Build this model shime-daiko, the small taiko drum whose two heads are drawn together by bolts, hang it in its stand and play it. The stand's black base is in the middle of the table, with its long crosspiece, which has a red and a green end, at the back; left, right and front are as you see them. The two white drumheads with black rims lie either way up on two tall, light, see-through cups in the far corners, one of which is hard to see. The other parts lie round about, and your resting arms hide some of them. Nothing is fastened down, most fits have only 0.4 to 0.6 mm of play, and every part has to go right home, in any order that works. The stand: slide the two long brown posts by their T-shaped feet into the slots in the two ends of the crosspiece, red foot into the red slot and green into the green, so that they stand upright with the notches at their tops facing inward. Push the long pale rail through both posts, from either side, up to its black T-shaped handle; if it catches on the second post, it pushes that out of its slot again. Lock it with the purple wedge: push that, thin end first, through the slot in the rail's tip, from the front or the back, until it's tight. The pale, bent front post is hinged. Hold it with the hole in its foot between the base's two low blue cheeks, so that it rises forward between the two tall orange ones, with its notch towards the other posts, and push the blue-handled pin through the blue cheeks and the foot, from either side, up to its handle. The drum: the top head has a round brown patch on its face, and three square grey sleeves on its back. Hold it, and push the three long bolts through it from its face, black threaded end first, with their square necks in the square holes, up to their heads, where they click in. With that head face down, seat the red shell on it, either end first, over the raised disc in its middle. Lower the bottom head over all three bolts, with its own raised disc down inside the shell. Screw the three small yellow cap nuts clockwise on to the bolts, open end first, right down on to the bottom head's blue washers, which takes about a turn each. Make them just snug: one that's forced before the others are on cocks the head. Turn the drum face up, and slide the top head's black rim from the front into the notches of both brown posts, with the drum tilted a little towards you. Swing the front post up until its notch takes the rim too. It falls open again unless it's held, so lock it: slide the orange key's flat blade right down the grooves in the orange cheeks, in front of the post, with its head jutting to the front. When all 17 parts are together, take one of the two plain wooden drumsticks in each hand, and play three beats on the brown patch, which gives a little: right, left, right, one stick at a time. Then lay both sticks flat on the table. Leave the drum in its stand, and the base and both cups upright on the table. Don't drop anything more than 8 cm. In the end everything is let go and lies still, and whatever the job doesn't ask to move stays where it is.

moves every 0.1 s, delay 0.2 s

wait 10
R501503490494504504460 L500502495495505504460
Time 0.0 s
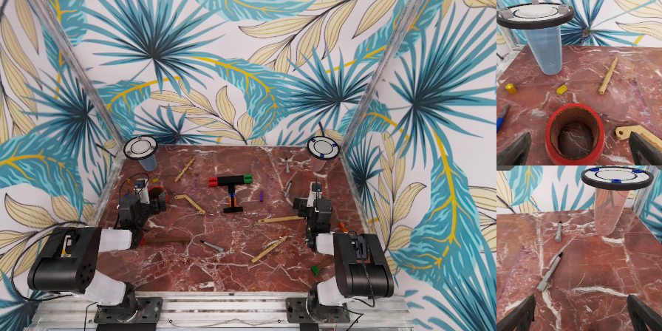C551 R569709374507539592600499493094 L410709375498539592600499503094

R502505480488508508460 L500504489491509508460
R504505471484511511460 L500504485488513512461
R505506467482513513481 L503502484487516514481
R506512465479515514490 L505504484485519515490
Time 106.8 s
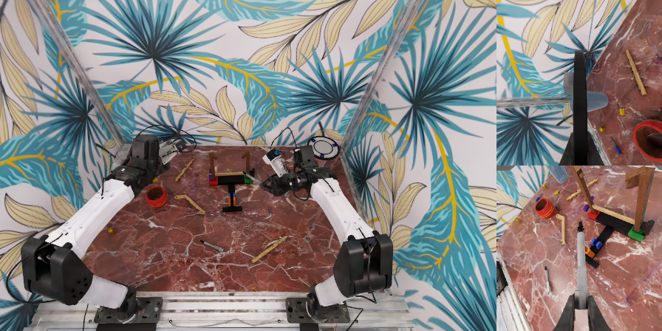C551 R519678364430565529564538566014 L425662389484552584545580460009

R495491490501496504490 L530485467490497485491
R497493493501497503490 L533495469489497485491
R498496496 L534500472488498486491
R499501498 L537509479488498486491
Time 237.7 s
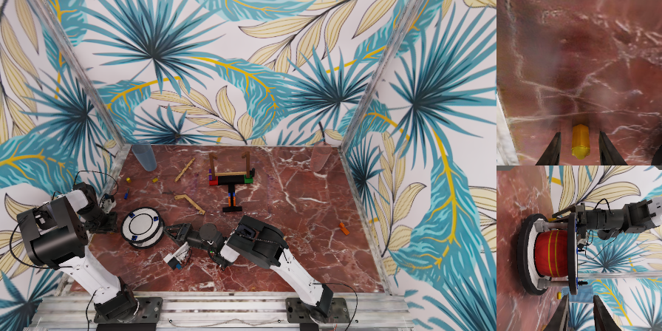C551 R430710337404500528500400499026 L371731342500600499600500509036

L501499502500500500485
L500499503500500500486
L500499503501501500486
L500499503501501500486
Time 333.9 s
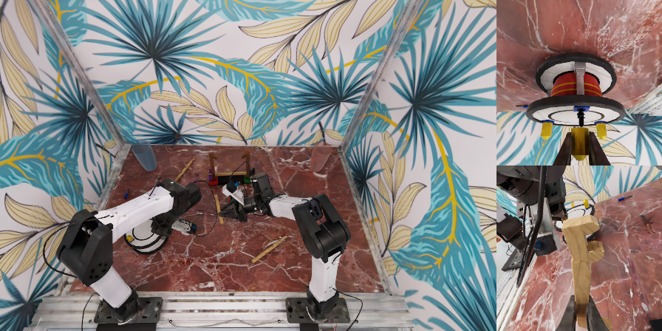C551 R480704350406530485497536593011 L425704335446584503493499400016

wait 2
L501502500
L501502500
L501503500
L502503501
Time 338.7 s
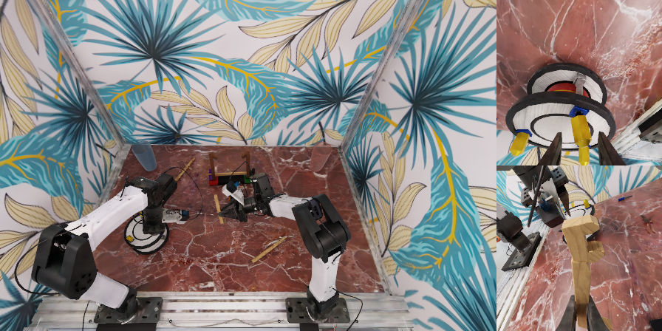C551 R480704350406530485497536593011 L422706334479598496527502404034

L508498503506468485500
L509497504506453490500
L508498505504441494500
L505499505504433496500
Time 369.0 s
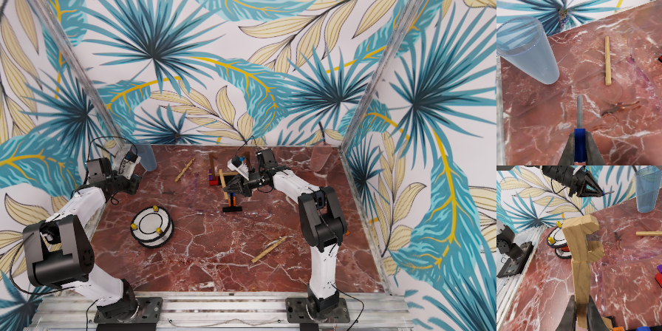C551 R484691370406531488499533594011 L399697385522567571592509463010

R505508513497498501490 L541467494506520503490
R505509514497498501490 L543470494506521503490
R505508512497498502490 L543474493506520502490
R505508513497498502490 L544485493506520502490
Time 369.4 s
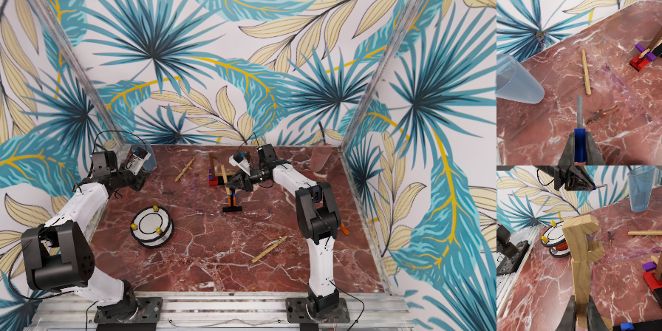C551 R485693376406532488499533594011 L411689385532566568584513448010

R505508514497498502490 L544496493507520502490
R505507513498497502490 L541501494507519502490
R504511507497497502490 L540511495507519502490
R502515499497498502490 L538521496507519502490
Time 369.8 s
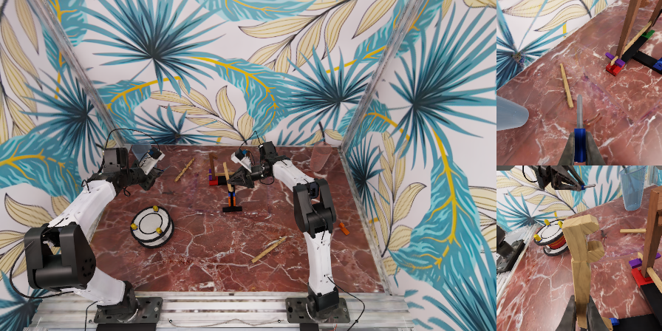C551 R487696382406532488499533594011 L424687384543565563573517434010

R501517495496498502490 L535527497506519502490
R500515495497498502490 L535531497506520502490
R500513496497498502490 L535530498507520502490
R500512495497498502490 L534527498508520502490
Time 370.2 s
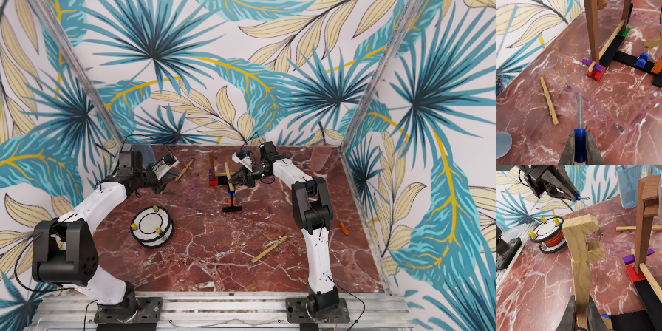C551 R488699384406532488499533594011 L435693383551564557560521423010

R500512495497498502490 L535528497508520502490
R500513495497498502490 L535529497508520501490
R500513495497498502490 L533528496507520501490
R500511495497498502490 L534530495507520501490
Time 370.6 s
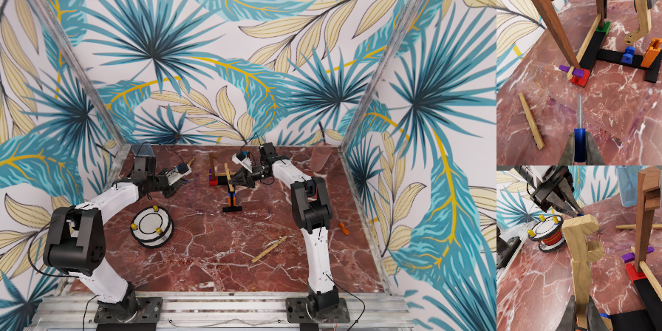C551 R488700384406532488499532595011 L445702384558564550545526415010

R500509495497498502490 L534530495507521501490
R500507495497498502490 L533527495508520500490
R500507495497499502490 L531524496507519500490
R500507495496499502490 L528517499508517499490
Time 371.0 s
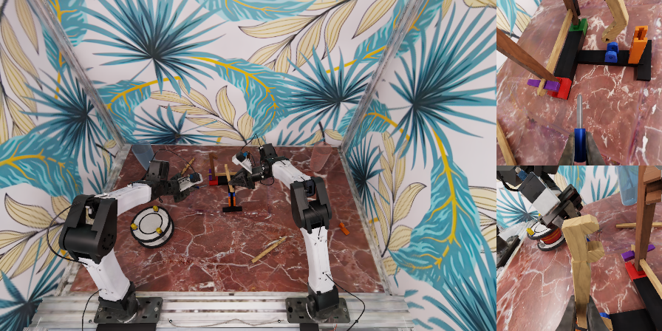C551 R488702384406532488499532595011 L454713383564565541528529409010

R500506495496499502490 L525511501508515499490
R500502497497499502490 L522507501507513498490
L519504500506512498490
L516503500505510497490
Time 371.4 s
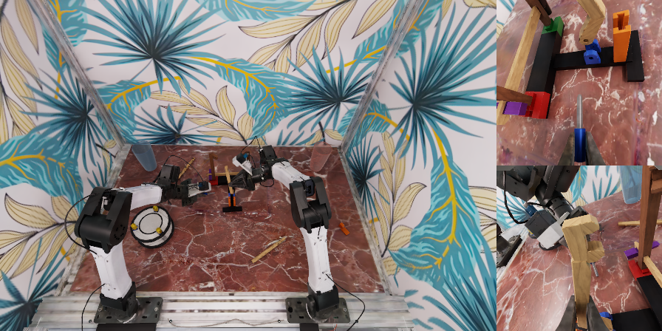C551 R488704383406531486497534594011 L462722382567566534515532407010

L512501499504508497490
L510501499503506497490
L510502498503505497490
L511503499502504497490
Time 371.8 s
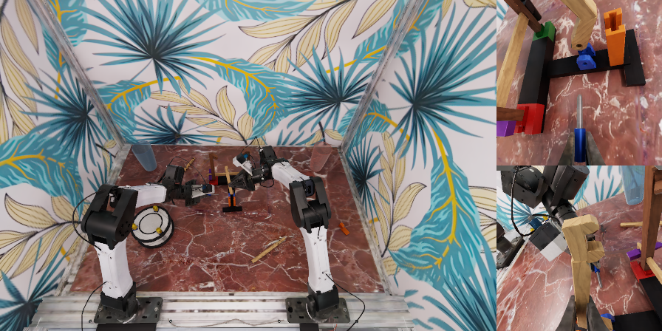C551 R487703383406530485496535594011 L465724382569565531509535407010

L511504498502504497490
L510505498502503497490
L508503499502503497490
L506502498501502497490
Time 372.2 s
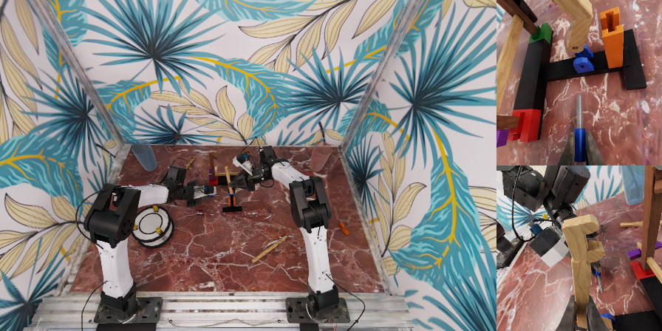C551 R487703383406530485496535594011 L466725382570565531507536407010

L504501497500502497490
L504501497500502498490
L504501496500502498490
L504501496499502498490
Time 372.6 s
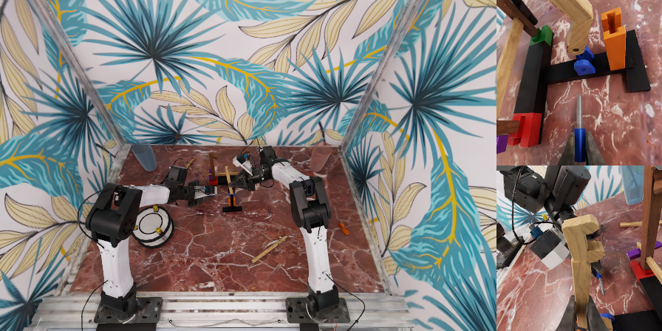C551 R488703383406530485496535594011 L467726383570564531507538408010

L503501496499502498490
L502502496
L502501497
L501501498
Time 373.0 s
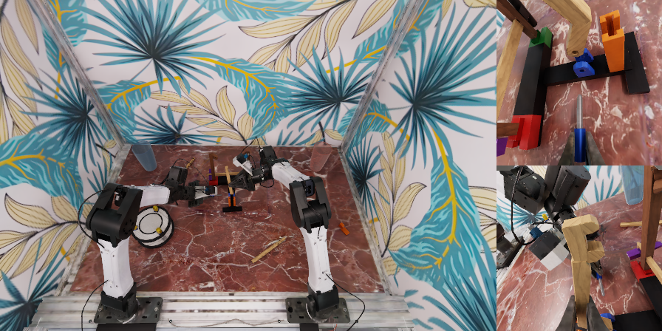C551 R488703383406530485496535594011 L468726382571563531506538408010

L500501498
L500501498
L499502499
L499502499
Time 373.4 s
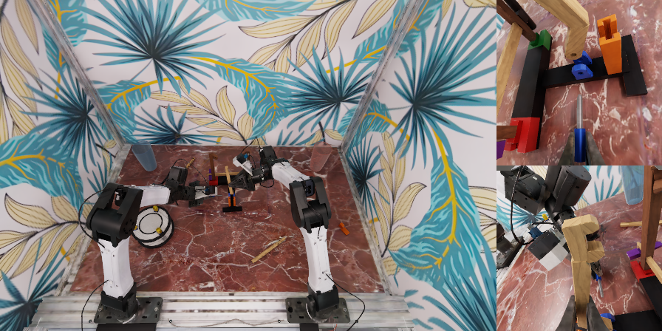C551 R488703383406530485496535594011 L468725382572563530506537407010

L499501499
L499501499
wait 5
R500501500
R500502501499501500490
R500504501
R500506501
R497504501
R496504500
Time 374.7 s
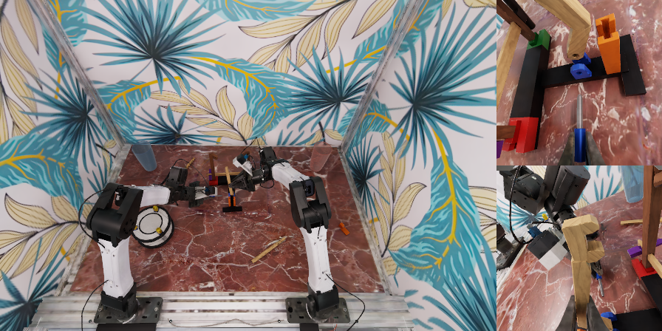C551 R488704382406529485497537593011 L468726382572563530506537407010

R495504500
R495504501
R495504501
R494504500
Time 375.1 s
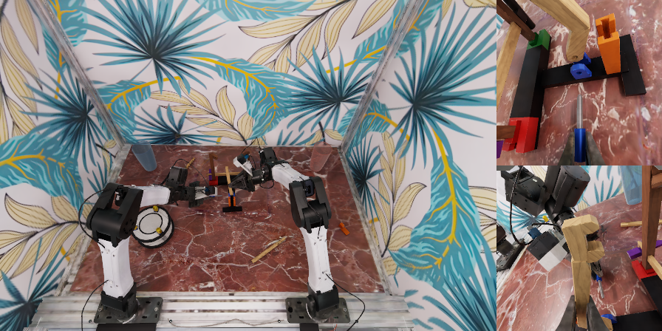C551 R487704383405528485496537593011 L468726382572563530506537407010

R496505501502500499490
R498505501502500500490
R499504502502500501490
R500505502502500502490
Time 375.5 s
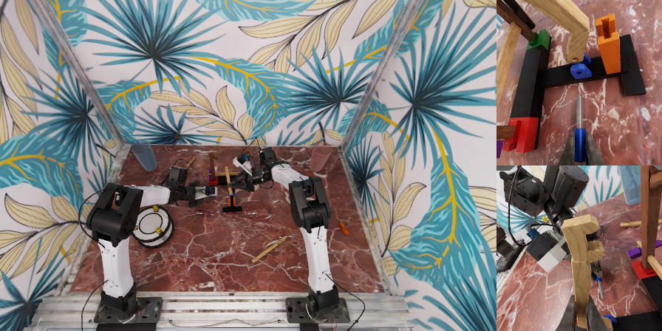C551 R487704383405527486497538593011 L468726382572563530506537407010

R500504501502500503490
R500503501501500504490
R501502501501500505490
R501501502501500505490
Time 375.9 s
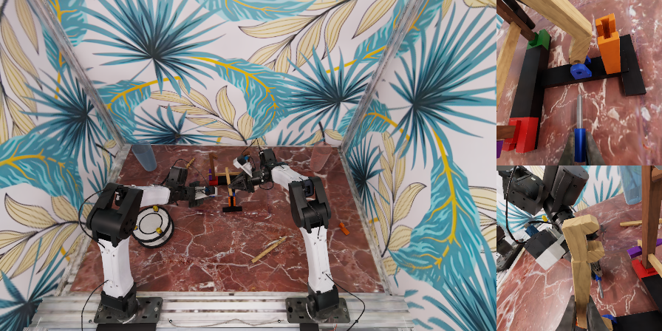C551 R487706382405526486496537593011 L468726382572563529506537407010

R501501501502499505490
R501500502501499505490
R502500502501499506490
R502502502501499506490
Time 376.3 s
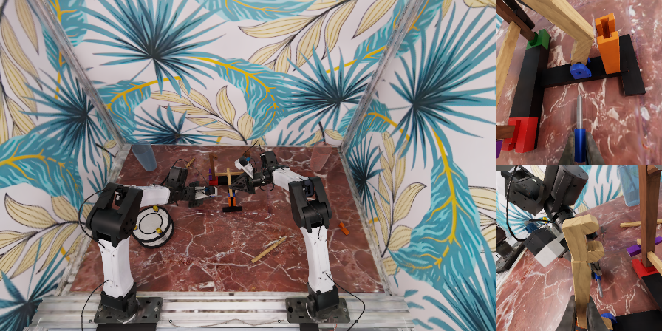C551 R488707382404523486496537593011 L468726382572563529506537407010

R502504501501499505490
R501505501501499503490
R501505501
R501506501
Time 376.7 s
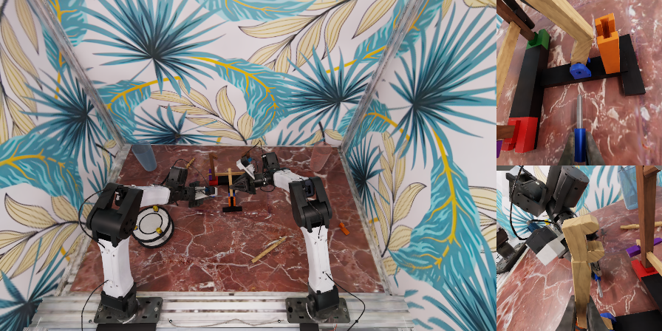C551 R488707383403520486494537593011 L468726382572563529506537407010

R501505501
R501505502
R501504502
R501503502
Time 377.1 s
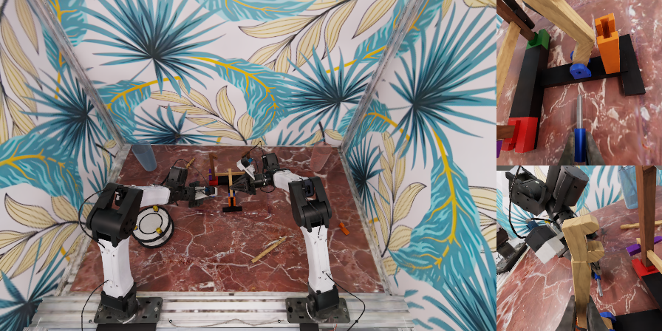C551 R489708382403519486494537593011 L468726382572563529506537407010

R501502502
R501502502
R501502502
R501501502
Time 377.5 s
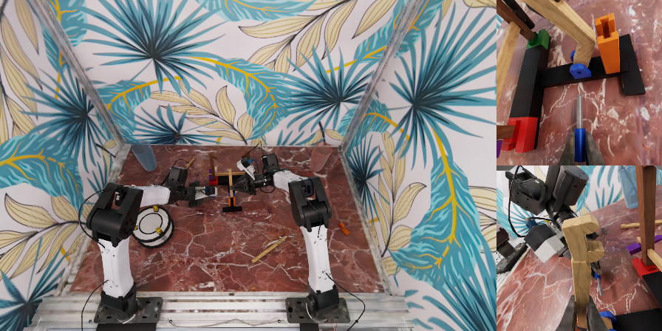C551 R489708382403519486494538592011 L468726382572563529506537407010

hold
R500498502
R500498502
R500498502
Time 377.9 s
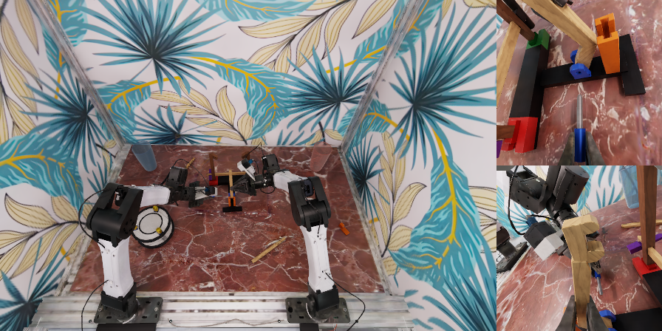C551 R489709382403518485493537592011 L468726382572563529506537407010

R500498502
R500498502
R500498502
R500498502
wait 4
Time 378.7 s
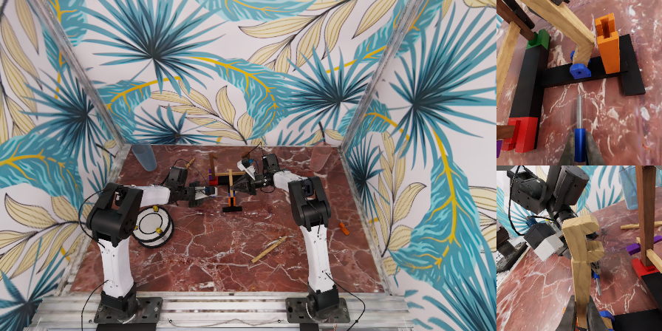C551 R489709383403518485493536593011 L468726382572563529506537407010

L505501501498500498490
L509501501497501496490
L511501502496501495490
R500500500501500500490 L514501502495502494490
L515499503496502494490
L515496504498502495490
L514495503499502497490
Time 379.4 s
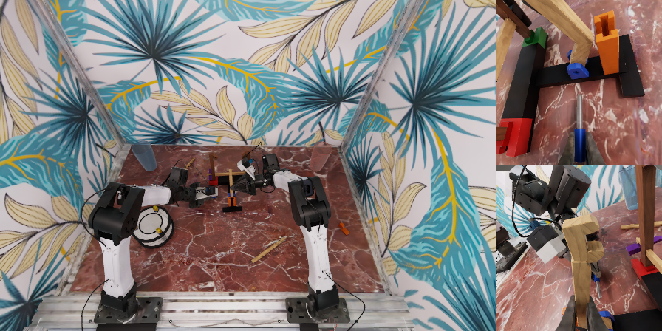C551 R489709383403518485493536593011 L469727381573563527507533406010

L514495504500501497490
L513496504
L510497504
L508497505
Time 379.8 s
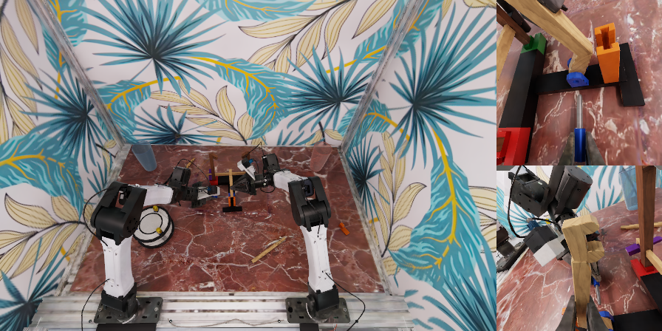C551 R489709383403518486493536593011 L472727381574562526506532405010

L507497506
L507497506
L506497506
L504497504
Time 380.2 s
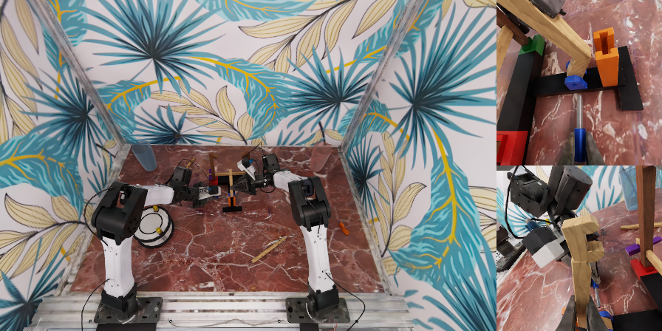C551 R489709383403518486493535593011 L473727381574562526507531405010

L503497502
L502498501
hold
hold
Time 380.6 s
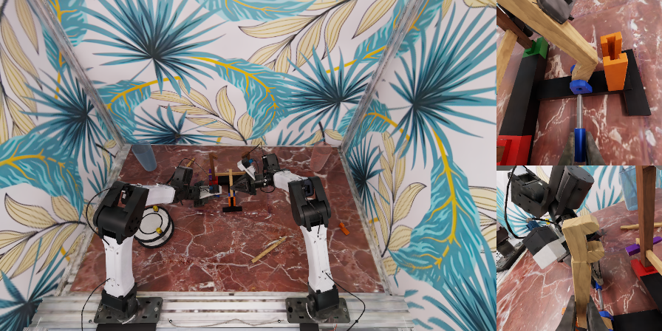C551 R489709383403518486493535593011 L474726382575561526507532406010

hold
hold
hold
L500500499
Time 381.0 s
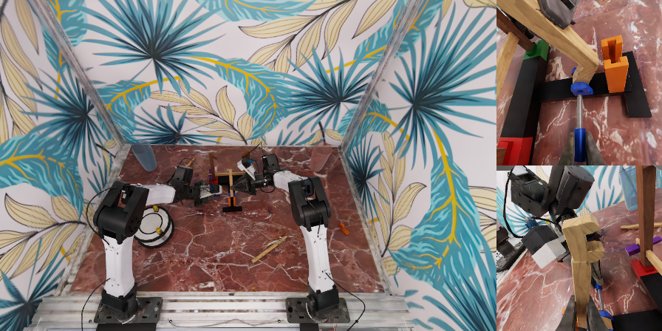C551 R489709383403518486493535593011 L474726382575560526507532406010

L501500499
L502500499501500501490
L503500499
L502500500
L501500500
L503500501
L504500501502499501490
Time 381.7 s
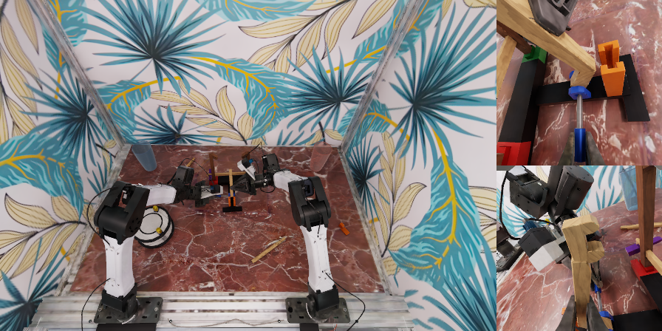C551 R489709383403518486493535593011 L475726382576560526506532406010

L506500501
L508500501503499502490
L509500500503500502490
L509499500503500502490
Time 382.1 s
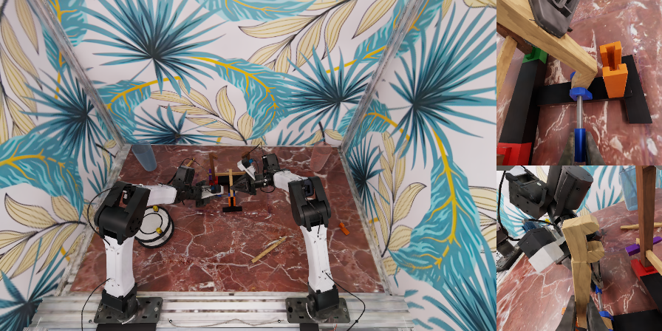C551 R489709383403518486493535593011 L476726382575560527507533406010

L507500500
L504500499
L503500499
L502500499
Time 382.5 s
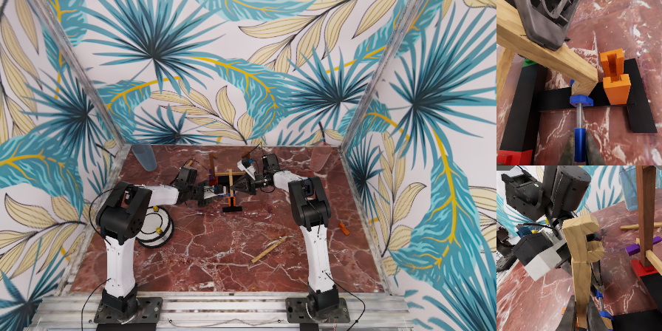C551 R489709383403518486493535593011 L478726383574561528506535407010

L502500499
L502500499
hold
hold
hold
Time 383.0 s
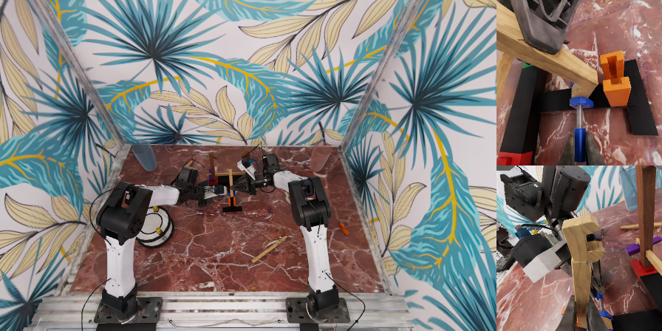C551 R489709383403518486493535593011 L478726383574561528506536407010

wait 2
L501500499
L504500499500499501490
L505500499501499501490
L506500500
L505500500502499502490
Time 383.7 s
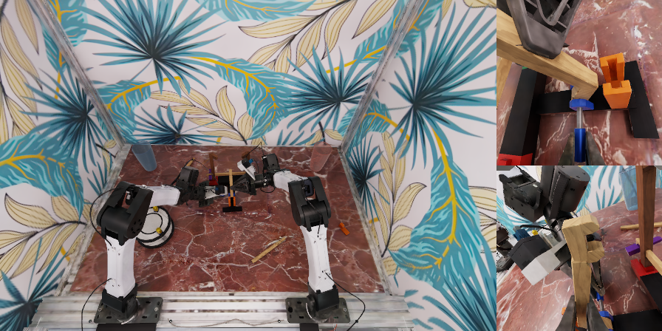C551 R489709383403518486493535593011 L479726383574561529506536407010

L505500500
L505500500
L505500500502499501490
L505500500
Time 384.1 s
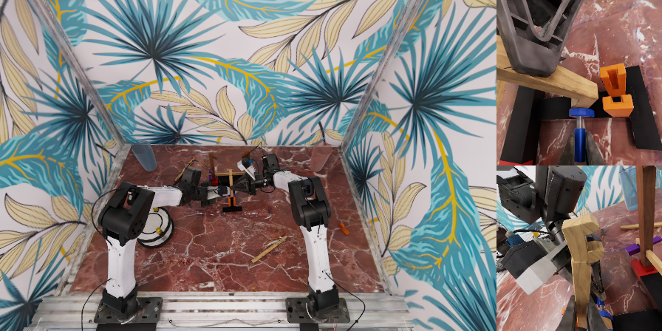C551 R489709383403518486493535593011 L481726383573561531506538408010

L506500500502499502490
L506500500502500502490
L506500500503500502490
L505500500
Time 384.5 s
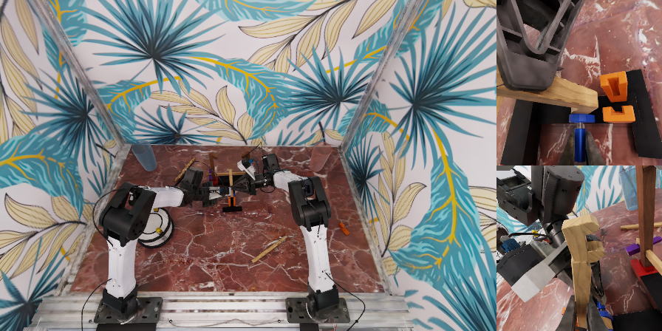C551 R489709383403518486493535593011 L482726383572562532507540408010

L505500500
L504500500
L503500500
L503500499
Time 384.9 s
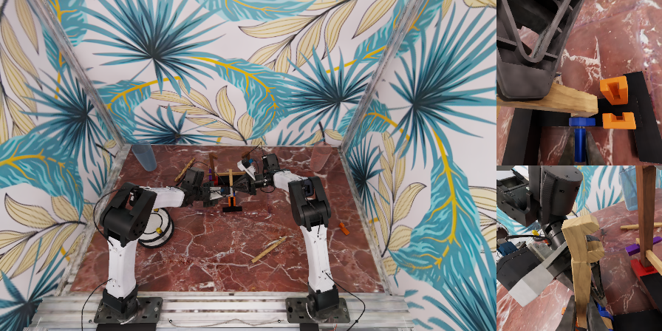C551 R489709383403518486493535593011 L483726383572562533507541409010

L503500499
L502500499
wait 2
L500500500500500501514
L499500500500500500512
L499500500500500500510
L495500503
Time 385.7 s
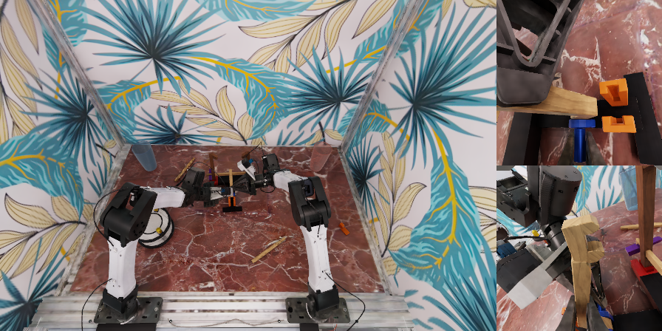C551 R489709383403518486493535593011 L484726383572562533506541409016

L485496500
L475491497
R500500500500500500514 L465487493
R500500500500500500511 L459482490
R500500500500500500510 L456475496497498498500
